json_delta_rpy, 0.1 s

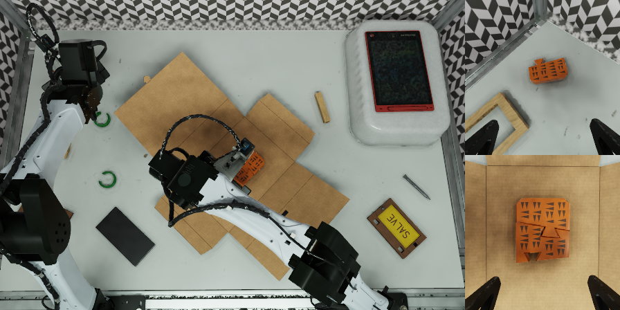R 302 10 66, 31 -31 -90, -69 -73 2, 90. L 551 390 91, 52 52 -67, 67 -74 -5, 91. Camera 155 7 851, 25 -1 -97, -1 -100 1

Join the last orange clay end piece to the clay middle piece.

{"right": {"grip": 0.99}, "left": {"position": {"x": 6.7, "y": 1.2, "z": -7.7}, "rotation": {"roll": 0.3, "pitch": -1.0, "yaw": 1.5}}}
